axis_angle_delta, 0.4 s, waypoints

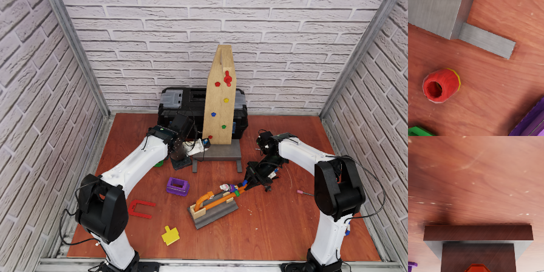R 292 -108 74, -27 54 -80, -89 -45 0, 16. L 367 140 154, 36 -11 -93, -89 -34 -30, 55. Camera -116 65 887, 63 -1 -78, 1 -100 1

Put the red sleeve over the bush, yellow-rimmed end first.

right position: 0.2 -0.2 0.0; rotation: -0.35 -0.69 -0.63 0.5; gripper: 0.0
left position: 2.7 1.8 -1.4; rotation: -0.06 0.37 0.93 33.4; gripper: 5.6
